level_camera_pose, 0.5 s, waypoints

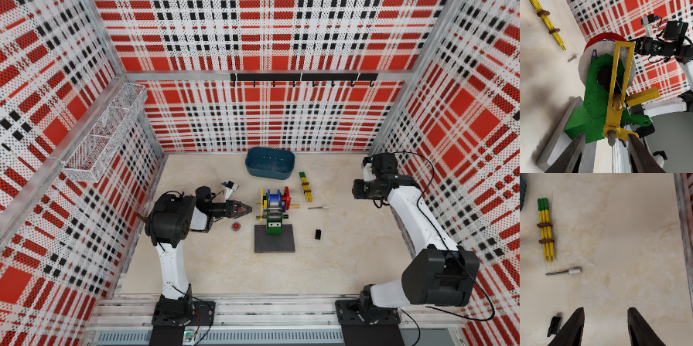R 375 699 492, 1 85 52, 100 2 -5, 39. L -44 783 464, 100 4 5, 6 -91 -41, 39. Camera 895, 0 77 64, 100 0 0
R594675373501585552600502495039 L489696366600504505506409459039

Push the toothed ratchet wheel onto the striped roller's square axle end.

L482696364587543524538410520054
